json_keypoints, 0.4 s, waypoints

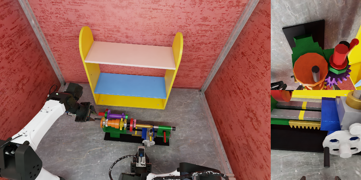R 190 -79 71, 92 -2 -39, 1 -100 6, 34. L 332 191 193, 19 -43 -88, 97 -7 25, 35. Camera -60 -33 882, 66 0 -75, 4 -100 3
{"right": {"points": [79.3, -76.5, 117.9, 189.5, -51.5, 69.3, 189.8, -105.8, 72.6]}, "left": {"points": [309.1, 243.2, 298.7, 359.0, 189.6, 199.8, 305.9, 193.4, 186.2]}}

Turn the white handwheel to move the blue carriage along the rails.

{"right": {"points": [86.0, -80.5, 97.5, 197.9, -64.5, 49.0, 196.0, -117.4, 56.7]}, "left": {"points": [307.9, 244.4, 299.5, 357.2, 189.8, 200.8, 303.9, 193.6, 187.4]}}
